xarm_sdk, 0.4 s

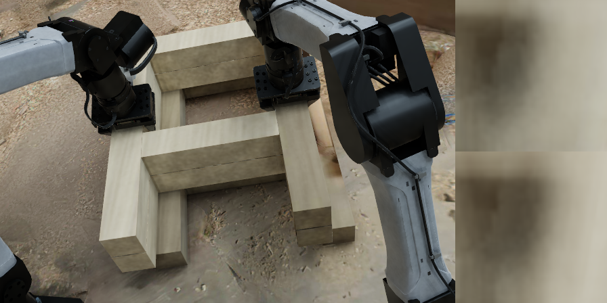R 376 -112 108, 20 3 -98, 20 -98 1, 53. L 326 165 105, 20 4 -98, 21 -98 0, 55. Camera -252 -202 754, 61 22 -76, 14 -98 -17
right.set_servo_cartesian([376.4, -111.9, 108.1, 179.5, -11.6, 11.8])
right.set_gripper_position(478)
left.set_servo_cartesian([326.5, 164.7, 105.1, -179.9, -11.8, 12.3])
left.set_gripper_position(497)

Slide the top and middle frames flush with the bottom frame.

right.set_servo_cartesian([384.8, -118.9, 111.2, 179.5, -12.6, 11.9])
right.set_gripper_position(359)
left.set_servo_cartesian([333.6, 158.6, 108.7, -179.6, -12.9, 12.5])
left.set_gripper_position(358)
